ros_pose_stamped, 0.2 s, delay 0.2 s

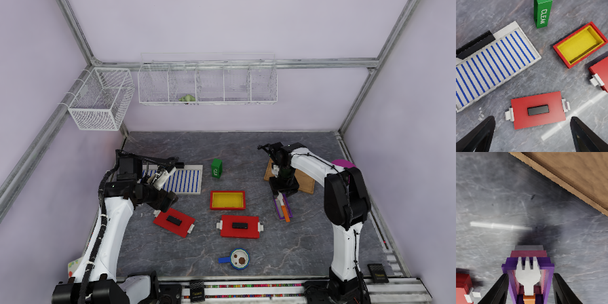R 341 -171 54, -12 -2 -99, 13 -99 0, 46. L 284 263 187, 47 -33 -82, -58 -81 -1, 82. Camera -118 63 894, 64 -2 -77, -2 -100 1
right_pose: {position: {x: 0.3410, y: -0.1710, z: 0.0539}, orientation: {x: 0.996, y: 0.066, z: -0.061, w: 0.006}}
right_gripper: {position: 0.0457}
left_pose: {position: {x: 0.2843, y: 0.2631, z: 0.1867}, orientation: {x: 0.908, y: -0.292, z: 0.286, w: 0.089}}
left_gripper: {position: 0.0820}

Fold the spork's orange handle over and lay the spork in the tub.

right_pose: {position: {x: 0.3470, y: -0.1688, z: 0.0524}, orientation: {x: 0.997, y: 0.066, z: -0.048, w: 0.003}}
right_gripper: {position: 0.0458}
left_pose: {position: {x: 0.2844, y: 0.2630, z: 0.1867}, orientation: {x: 0.908, y: -0.292, z: 0.286, w: 0.088}}
left_gripper: {position: 0.0824}
